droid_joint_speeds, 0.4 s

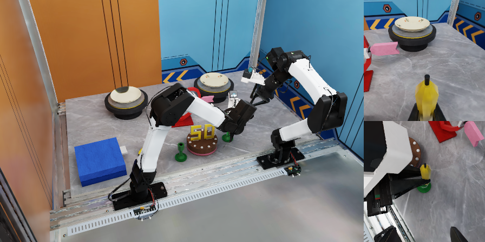R joints 0 49 64 -83 -30 -52, 151 -222 223, 31 49 -81, 84 -54 0, 60. L joints -84 111 70 6 -57 -33, 193 -153 149, 88 -36 -32, -36 -93 5, 16. Camera -760 404 920, 75 -26 -60, -33 -94 0

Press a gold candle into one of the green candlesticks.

[0.00, 0.00, 0.00, 0.00, 0.00, 0.00, 0.37, 0.00, 0.08, 0.00, 0.01, -0.01, 0.00, 1.00]
